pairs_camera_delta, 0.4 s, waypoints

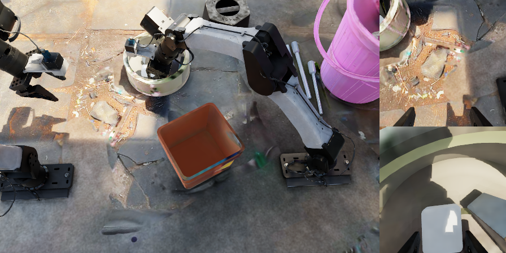R -123 -186 908, -45 29 84, 18 -90 41, 52. L -345 -101 707, 50 41 77, -12 91 -40, 62. Camera 781, 1 -40 -92

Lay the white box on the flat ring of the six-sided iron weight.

R: position x=-1 y=+0 z=-2 rotation rx=-0.5 ry=-0.6 rz=-0.3 grip=-42 | L: position x=+0 y=+0 z=+0 grip=-1
